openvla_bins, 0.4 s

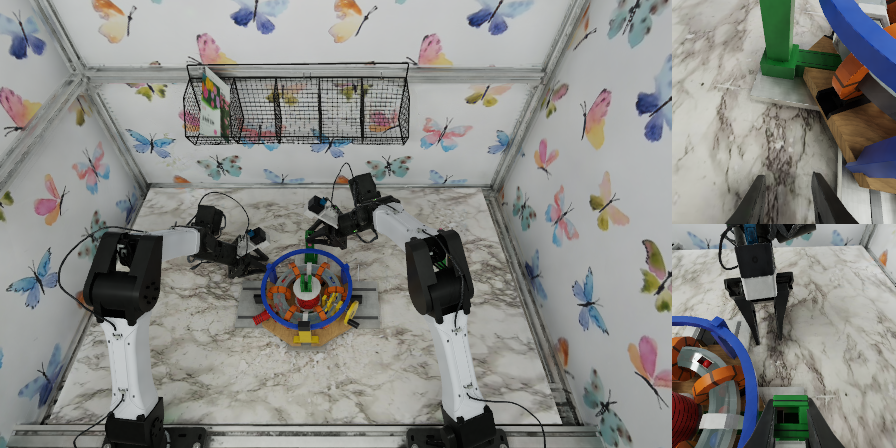R -64 31 963, -88 29 38, 2 -77 64, 22. L -196 108 1008, 77 29 57, 17 76 -62, 35. Camera 883, 0 -63 -78

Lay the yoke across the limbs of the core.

127 129 128 128 128 128 116 128 128 128 128 128 128 94
